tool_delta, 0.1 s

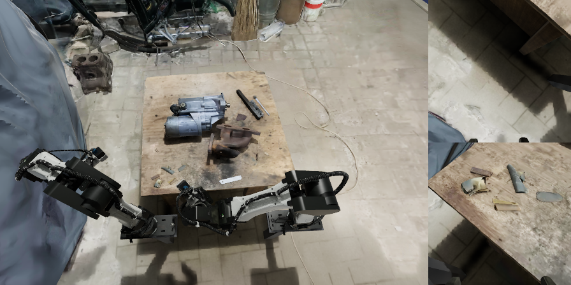R -92 824 228, -56 60 57, 70 -2 71, 57. L -432 808 302, 29 91 31, 75 -1 -66, 29. Camera 900, 1 87 49, 100 -1 0

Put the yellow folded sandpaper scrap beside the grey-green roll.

R505509492499501501501 L500500500500500500499
